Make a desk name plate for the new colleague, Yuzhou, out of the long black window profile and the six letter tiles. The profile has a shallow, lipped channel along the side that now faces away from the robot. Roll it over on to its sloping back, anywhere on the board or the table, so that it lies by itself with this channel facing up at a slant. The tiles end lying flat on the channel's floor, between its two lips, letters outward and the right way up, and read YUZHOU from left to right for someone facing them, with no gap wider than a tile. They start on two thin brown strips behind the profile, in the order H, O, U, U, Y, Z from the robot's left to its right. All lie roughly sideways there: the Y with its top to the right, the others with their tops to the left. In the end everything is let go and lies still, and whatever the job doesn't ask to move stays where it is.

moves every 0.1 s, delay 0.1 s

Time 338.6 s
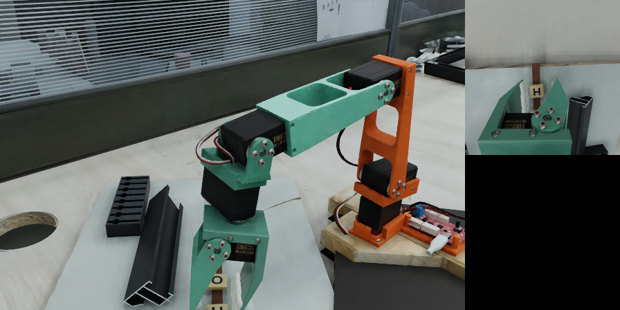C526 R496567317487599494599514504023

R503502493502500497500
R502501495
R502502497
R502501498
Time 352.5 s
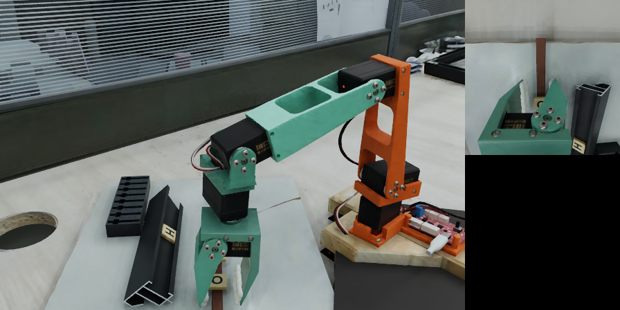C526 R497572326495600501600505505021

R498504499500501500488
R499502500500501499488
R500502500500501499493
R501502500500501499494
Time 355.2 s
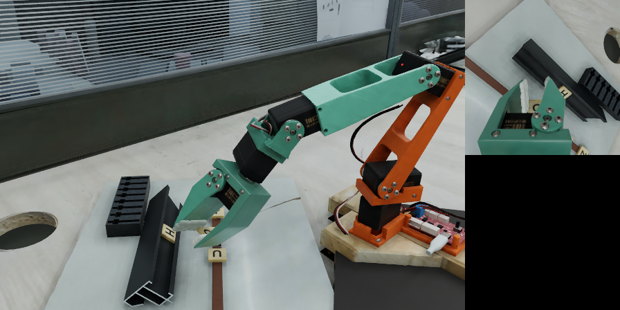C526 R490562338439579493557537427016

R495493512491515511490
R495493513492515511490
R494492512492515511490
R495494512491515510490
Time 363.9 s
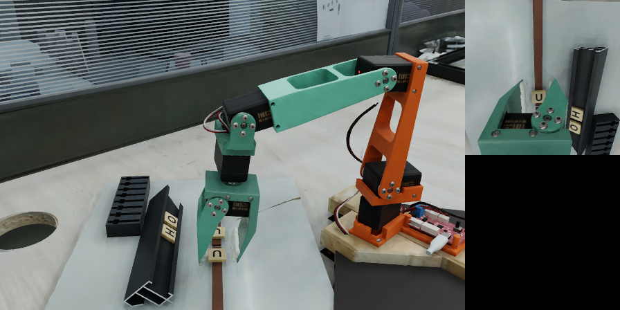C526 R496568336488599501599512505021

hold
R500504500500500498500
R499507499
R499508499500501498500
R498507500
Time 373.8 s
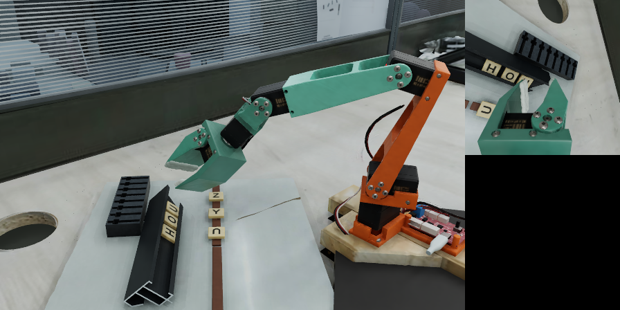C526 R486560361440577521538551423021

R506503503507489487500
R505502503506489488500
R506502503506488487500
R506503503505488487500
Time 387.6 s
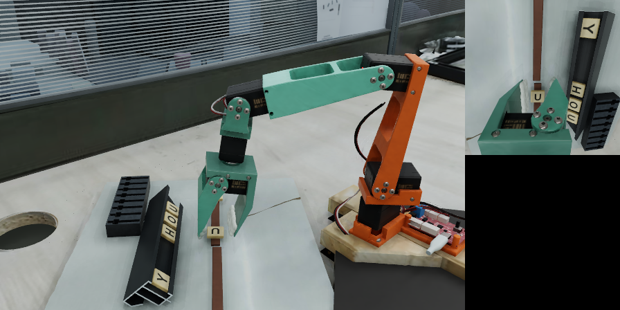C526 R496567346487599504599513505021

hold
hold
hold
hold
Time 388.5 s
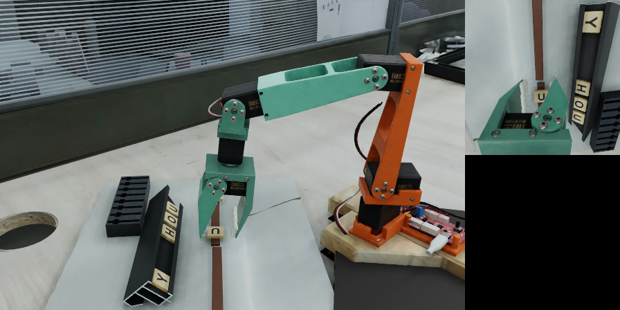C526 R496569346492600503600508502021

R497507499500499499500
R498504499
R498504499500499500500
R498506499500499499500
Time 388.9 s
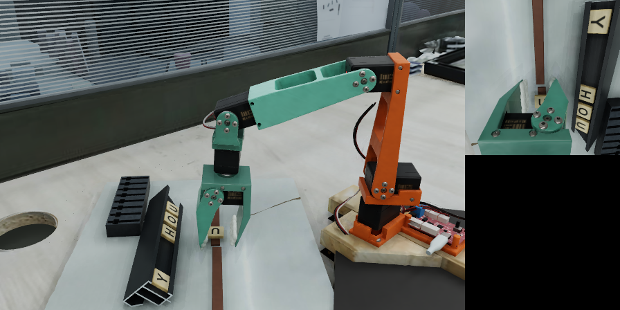C526 R496572346495600503600505502021

R498507499
R499504499500499500488
R499501499500499500488
R500501499500499499492
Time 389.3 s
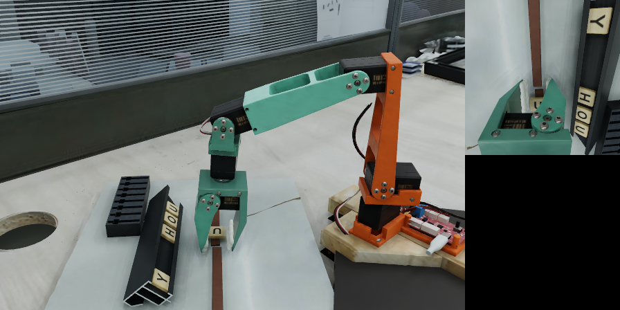C526 R495572346494600503600506502016

R500502499500499499493
R500502499500499500493
R501501499500499500494
hold
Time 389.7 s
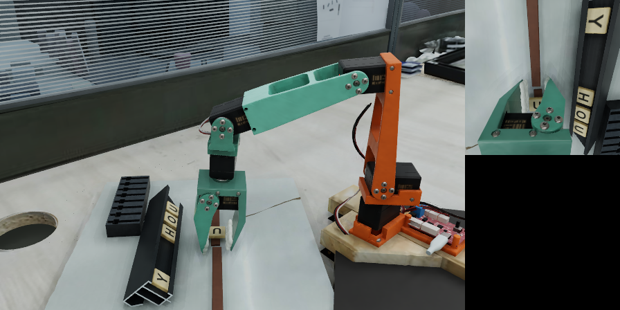C526 R495572346494600503600506502016

hold
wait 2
R499492500500503508490
R498483500500505515490
R496481499500509518490
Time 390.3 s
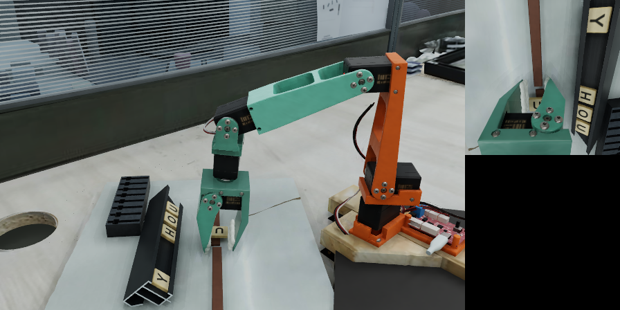C526 R495569346484599504599517497016

R495483498498511519490
R495488496497512516490
R494490495495513515490
R495492494494513513490
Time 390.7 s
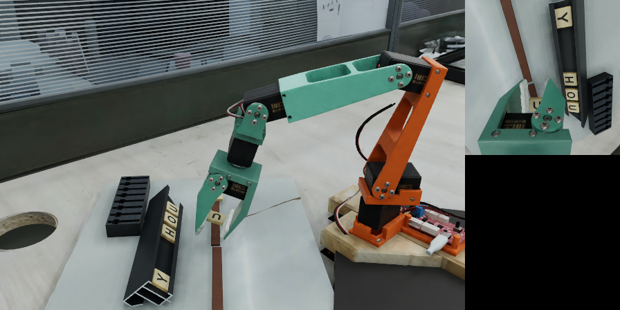C526 R493566345466594504592534479016

R495492494492513513490
R495492494492513513490
R495492494491512512490
R495493494490513512490
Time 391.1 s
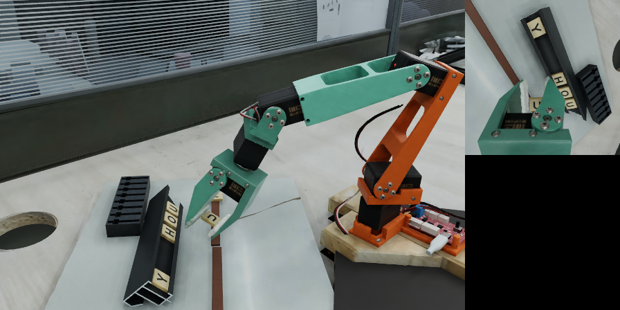C526 R492564343452588501579544456016

R495493494489512512490
R495493494489511511490
R495493494488511511490
R495493494487511510490
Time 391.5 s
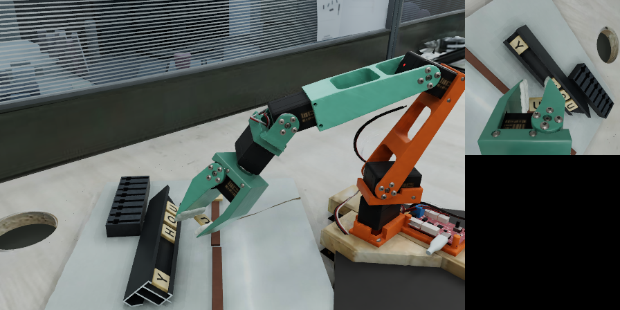C526 R490562341438578497560544433016

R495493494486511510490
R495493494486510510490
R496494494486509510490
R496494494485509509490
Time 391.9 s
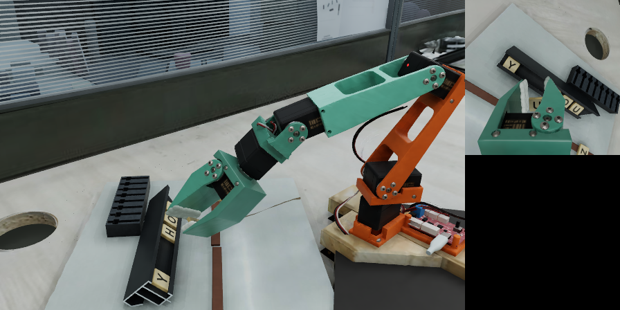C526 R488560339428569492542535416016

R496495494484509508490
R495495493484509508504
R495496494484508507490
R495496494484508507494
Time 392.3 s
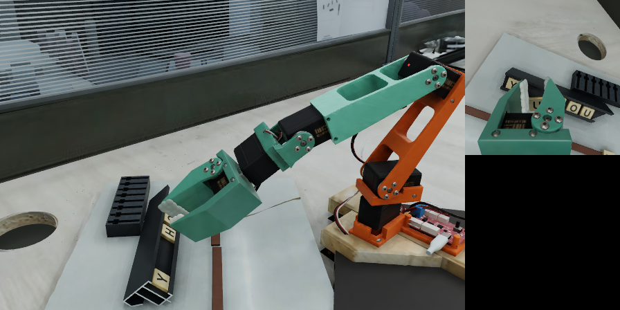C526 R486558337420559487529519406016

R495497494484507507494
R493499494485506506494
R492501495488505504490
R494500496492503503490
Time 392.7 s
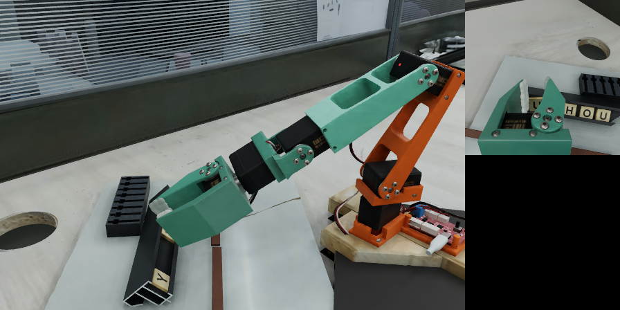C526 R484559335415551484519500402016

R495501498496501502490
R494502498497501501504
R494503498497501500490
R494502498497501501494
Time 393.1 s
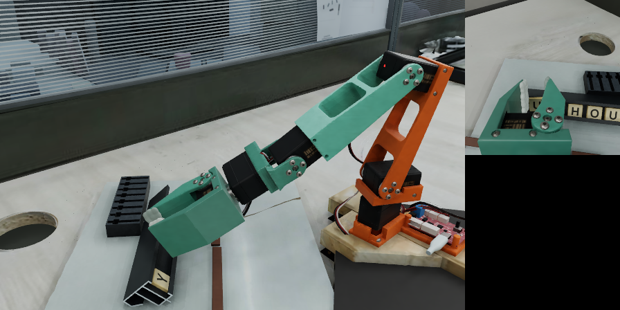C526 R482561334415550483517496402016

R496500499498501501494
R498498499499500502494
R498497499
R499497499
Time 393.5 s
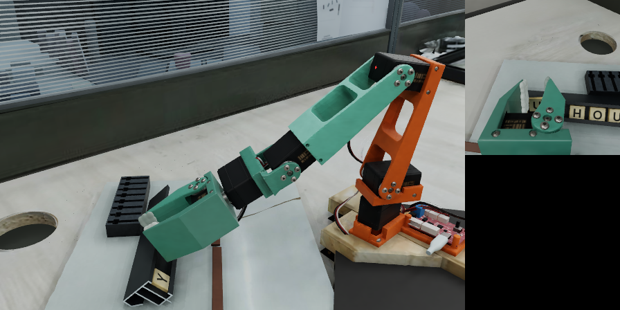C526 R481562334415549483516494401016

R499497499
R499497499
hold
R499498499
hold
R500499500500500500514
R500499500500500499505
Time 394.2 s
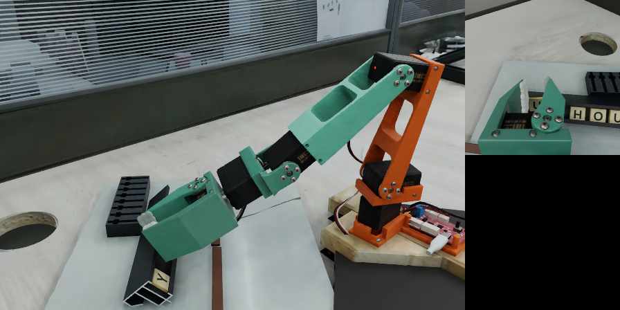C526 R481561334415549483516494402021

hold
hold
R507501501
R514501501500499498500
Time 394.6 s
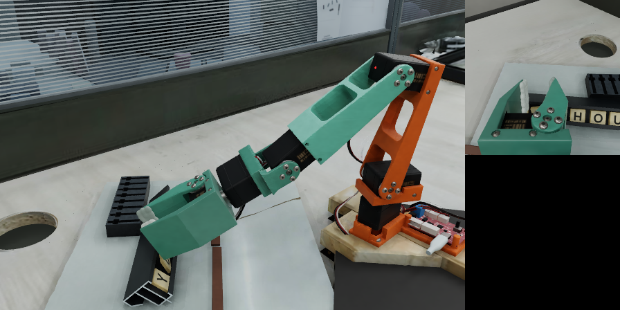C526 R481560334414547483517494402021

R513503495499496500500
R508504490497495502500
R506504490497495502500
R500504496
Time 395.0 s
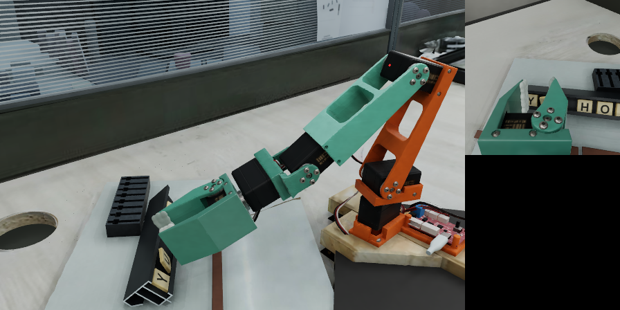C526 R485561331414545476523491403021

R496504500500501500500
R495503501
R493502501
R493503501
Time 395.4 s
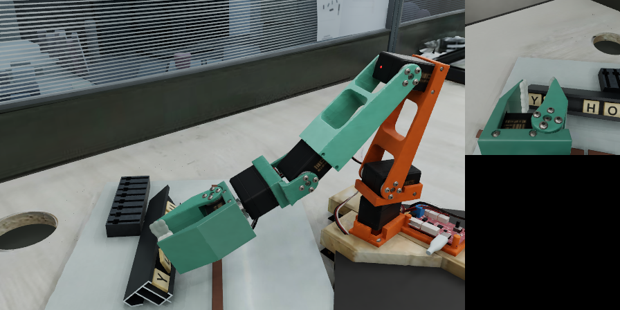C526 R484562330414545476523491403021

R495503501500502499500
R497502502
R499501502
R500502502
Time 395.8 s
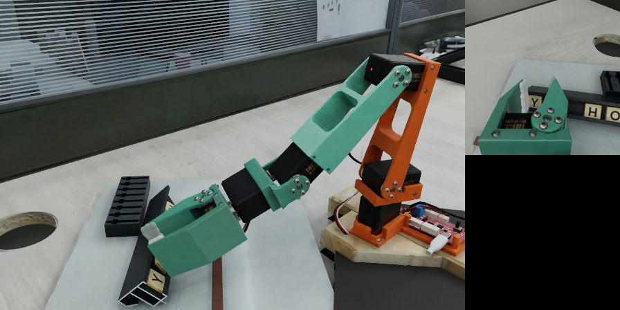C526 R483562330414545476523491403021

R499502502
R499502502
hold
hold
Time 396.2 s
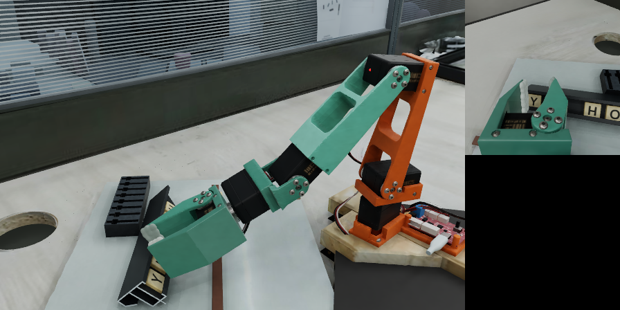C526 R483563330414546476522491403021

hold
hold
R501490501507498497500
R502480503513495494500
R501481506516494497500
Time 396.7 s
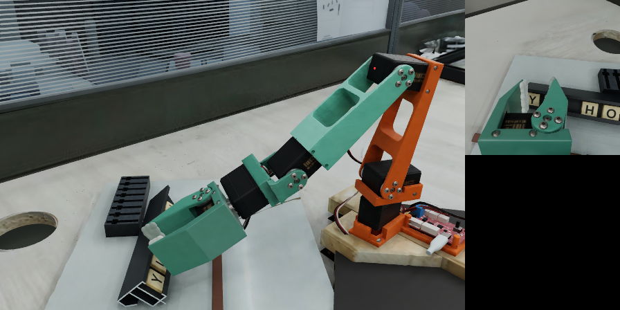C526 R483560331418553478524498403021

R502491509517494497500
R504498510517495495500
R504499511516494496500
R504500511516494495500
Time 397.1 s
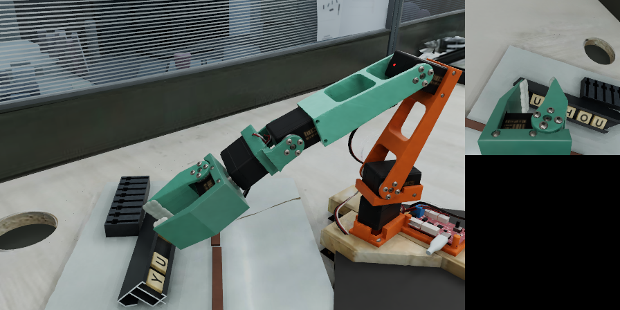C526 R484558335423562486533520408021

R504500511516494494500
R504500512516493494500
R504501512516493494500
R505502512515492492500
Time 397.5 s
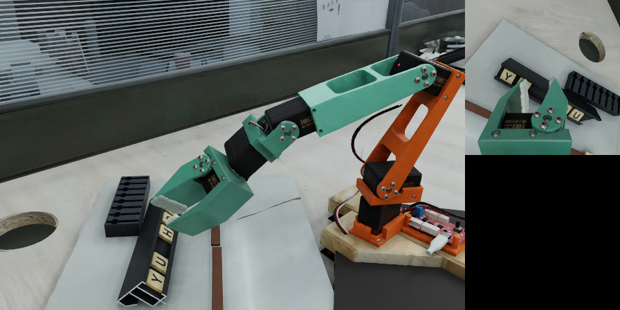C526 R486559340431572496546539420021

R505504512514492491500
R504503512514492491500
R505503513513491490500
R505504513513491489500
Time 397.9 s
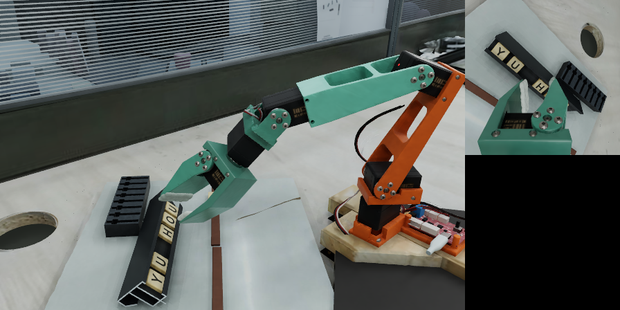C526 R487560346440580504560548436021

R506504513512491489500
R506504513511490488500
R506504513510489488500
R505504513509489487500
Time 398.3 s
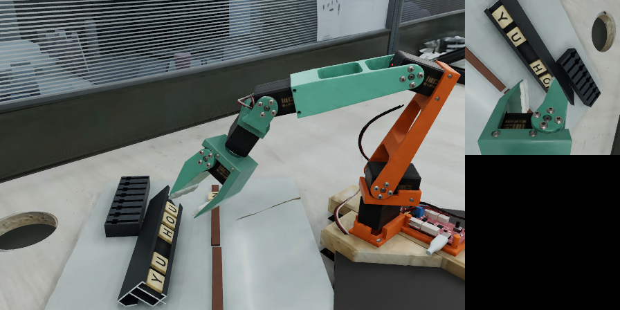C526 R489562351453588510576546455021

R506504514508489487500
R506504514507488487500
R506504513506488487500
R506505513504488486500
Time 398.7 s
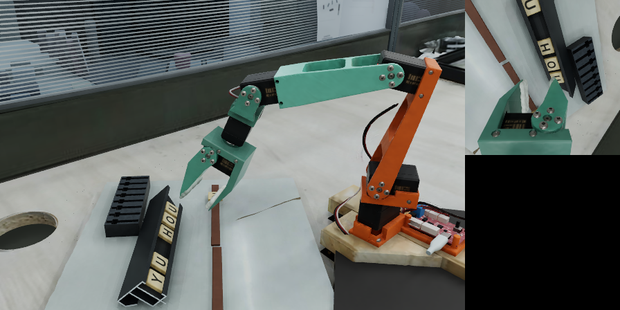C526 R491563357466593513589537471021

R506505514503487486500
R506506513502487487500
R505505510500489490500
R504504508499492492500
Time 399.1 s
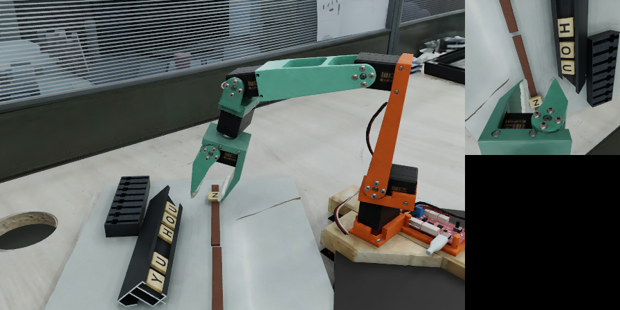C526 R493565362480597512597521489021

R503502504499495495500
R503503503499495496500
R503503504499494495500
R503503505499493494500
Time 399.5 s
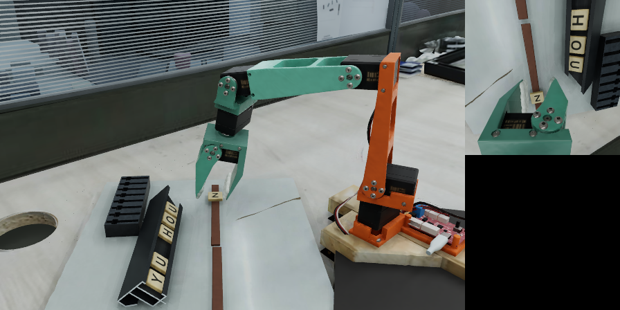C526 R494566364485598510599515496021

R503503505498493494500
R504504504498495494500
R502502502499497497500
hold
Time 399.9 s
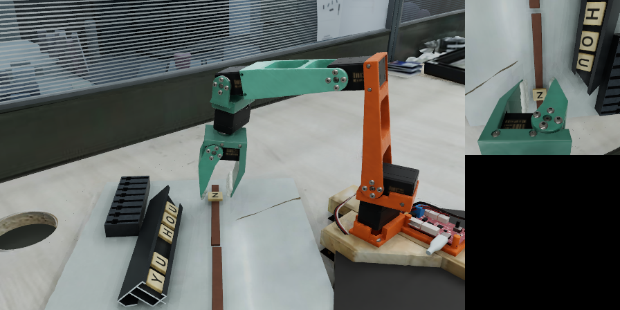C526 R495567366490599509600509503021

hold
R502500499
hold
hold
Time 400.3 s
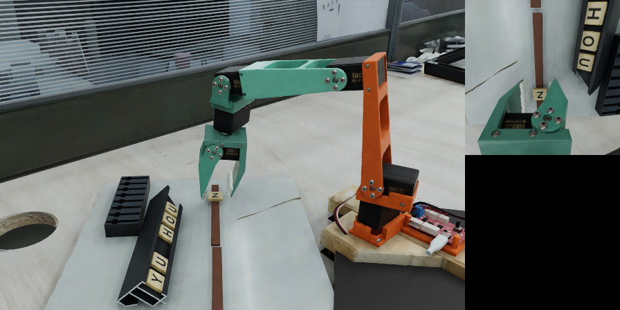C526 R495567366491599508600509503021

hold
hold
R499505500499500499500
R498508500499500498500
R497508500
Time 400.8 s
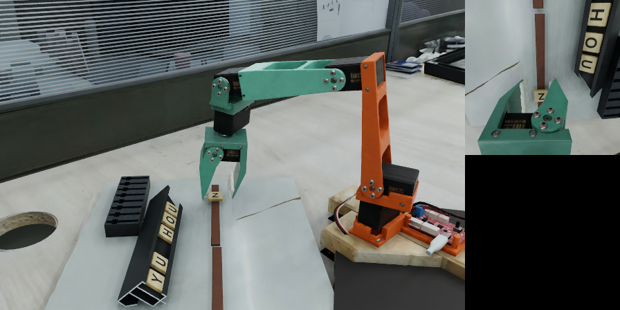C526 R495569366494600506600506503021

R496507500499500499500
R497505500
R498505500500500500500
R498506500499500499500
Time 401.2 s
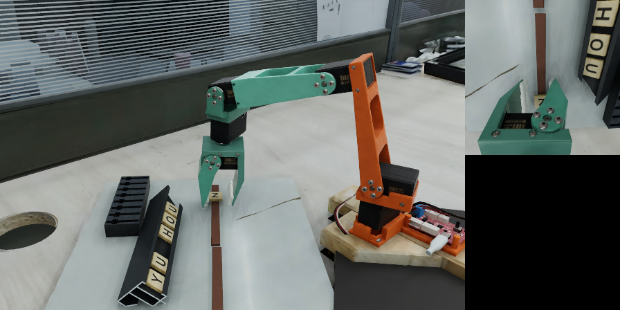C526 R495571366496600506600504503021

R498507500
R498504500500500500488
R498501500500500500488
R499501499500500500493
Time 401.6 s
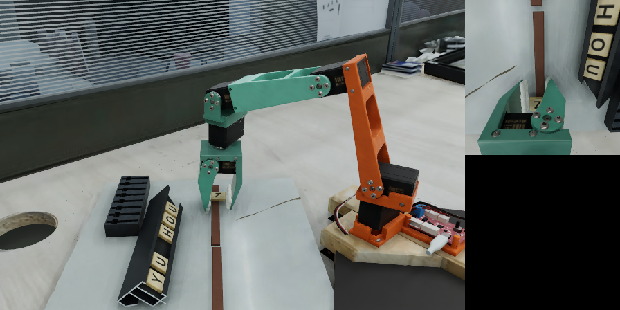C526 R494572367497600505600503503016

R499502499500500500494
R499501499500500500494
R499501499500500500494
hold
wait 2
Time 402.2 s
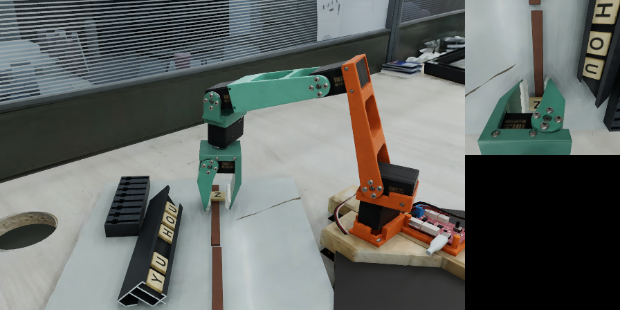C526 R494572367497600505600503503016

hold
R499492500504503507490
R498483501507506514490
R498481498507509516504
R496483496505511516500
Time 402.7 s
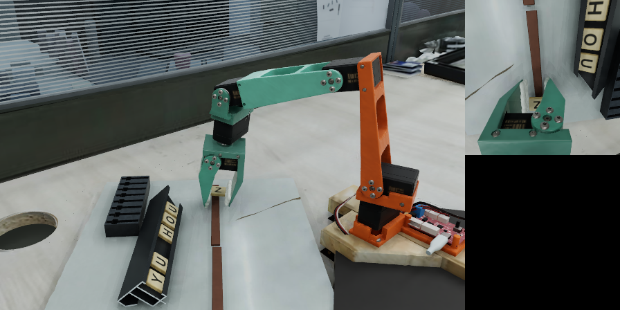C526 R494569367484598512598517494016

R496488492502512515490
R496490491500513515490
R496491490499513514504
R496492489497513515500
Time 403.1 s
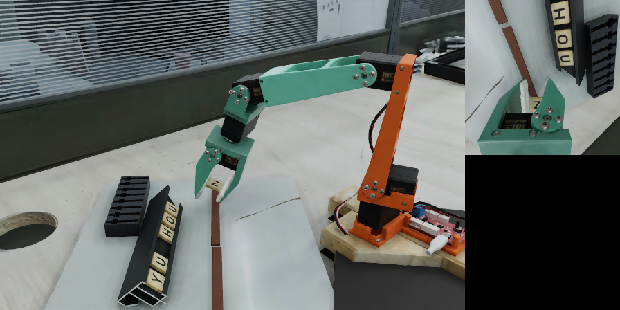C526 R492565363468593517590536474016

R496493489496512515490
R496493489495511514490
R496492489494512514504
R496493489493511514500
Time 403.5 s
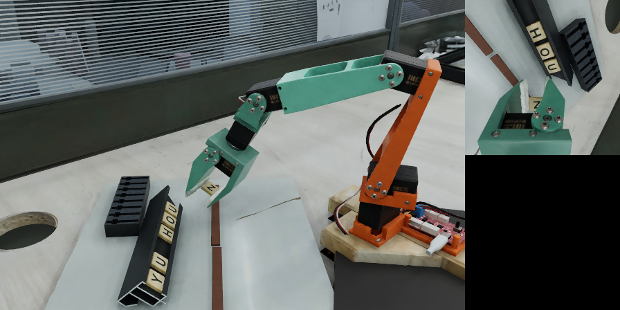C526 R491564359454587517574548454016

R496494489492510514490
R496494489491510513490
R496494489490510513504
R496494489489509513500
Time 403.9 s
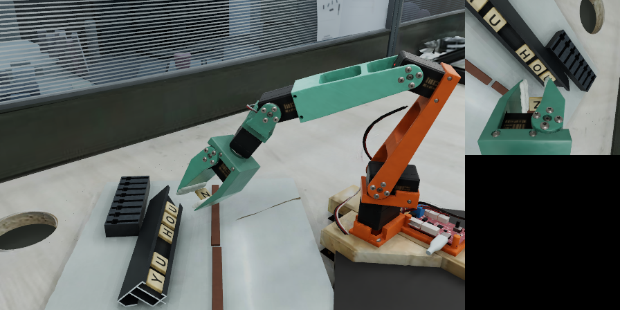C526 R488562354440579513553552433016

R496494489488509513490
R496494489487508512490
R497494489487508511504
R497494489486507511500
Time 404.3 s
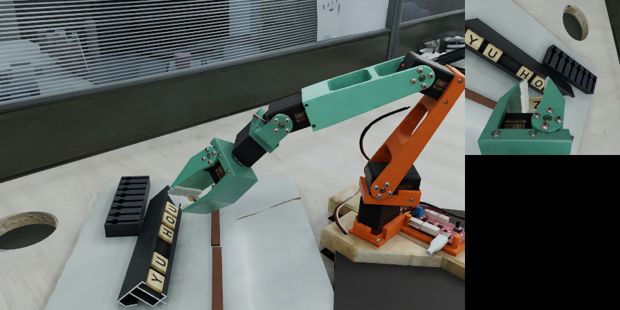C526 R487560349429570508535544417016

R496496489486507511490
R496497489485507510490
R497497490485506508504
R497497490484506508500
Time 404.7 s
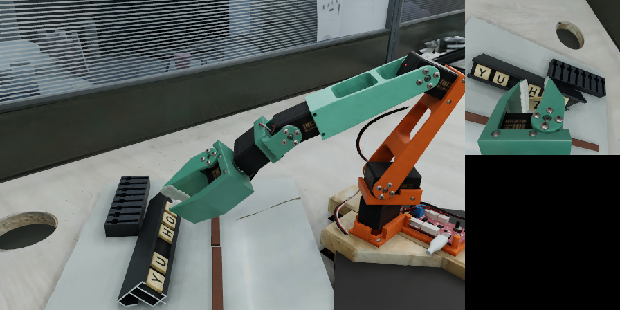C526 R485559345421562501522530407016

R497498490484506508490
R496499490484505507490
R494500492486505505504
R493501494488504504500
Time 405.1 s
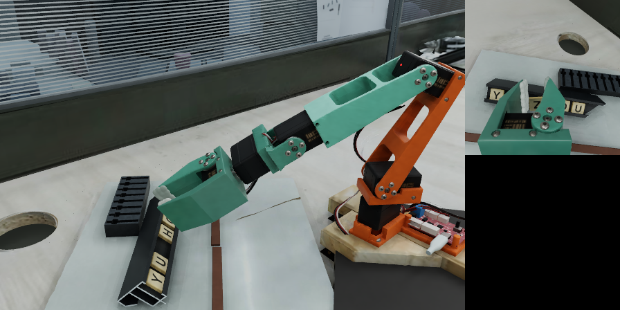C526 R484559342416554495511508401016

R495501496492503504490
R495501498496501503490
R495502499497501501504
R495503499497501501500
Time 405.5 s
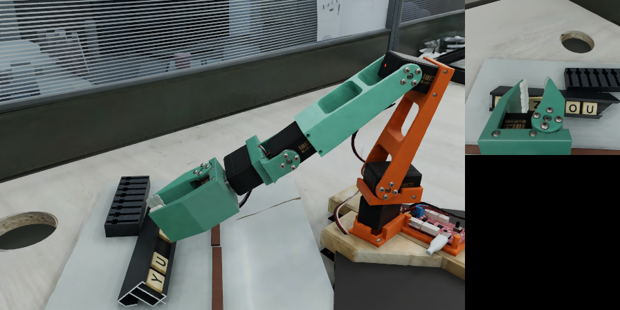C526 R481561341415552493507499400016

R495503499498501501490
R497501499
R498498499499500501504
R499497499
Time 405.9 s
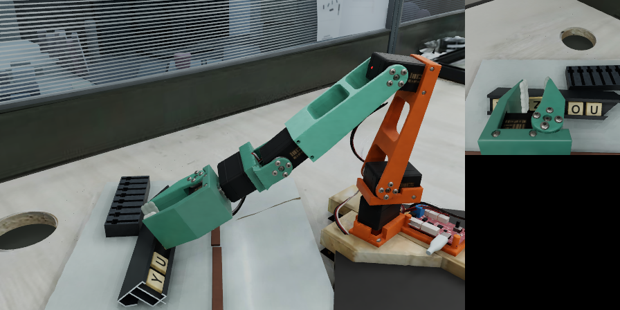C526 R481563341415552493506497400016

R499497499500500502490
R499497499
R499497500500500502504
hold
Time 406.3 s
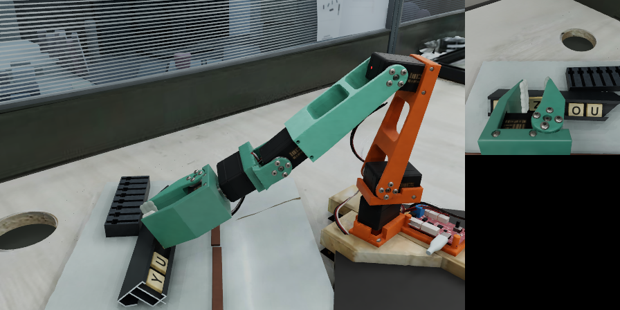C526 R480562341414551493506497400016

R500499500500500500490
R500498500500500500514
R500499500500500500506
hold
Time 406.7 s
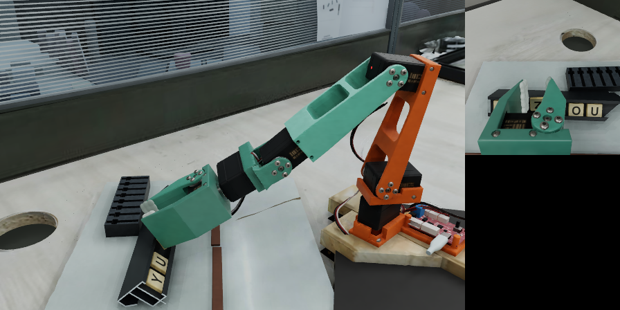C526 R480562341414551493506497400023

hold
R507498500
R513497500501499499500
R512501494499497500500
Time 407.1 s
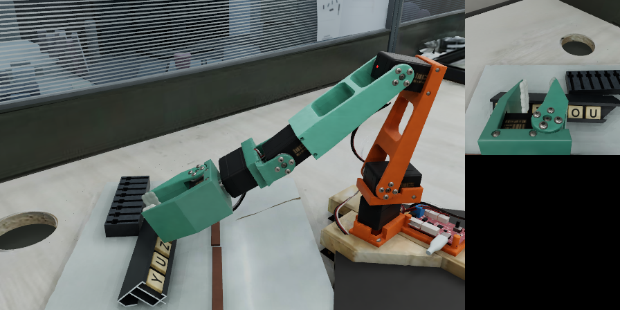C526 R482560340413549493507497400021

R508504490497495503500
R505505490497495504500
R503504494499497501500
R499503499
